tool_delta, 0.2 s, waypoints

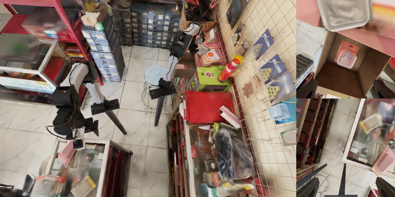R -294 719 119, 12 89 -45, -97 0 -26, 92. L 344 924 843, 15 99 4, 38 -1 -92, 91. Camera 1313, 0 91 41, 100 0 0

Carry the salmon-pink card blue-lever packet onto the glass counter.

R500500500 L462505480497510523501
